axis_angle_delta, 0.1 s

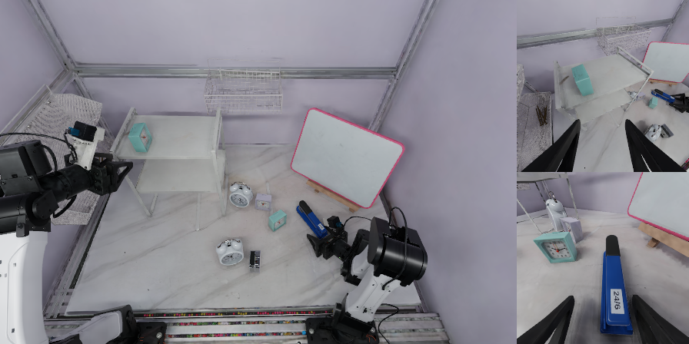R 304 -285 27, 79 51 -36, 53 -85 -4, 76. L 301 274 410, 82 -38 -42, -42 -91 0, 60. Camera -124 -47 879, 64 -3 -77, -2 -100 1

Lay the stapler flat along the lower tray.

right position: 1.2 -0.9 0.6; rotation: -0.48 -0.60 -0.65 4.0; gripper: 3.5
left position: 0.0 0.0 0.0; rotation: -0.11 0.66 -0.75 0.1; gripper: 6.0
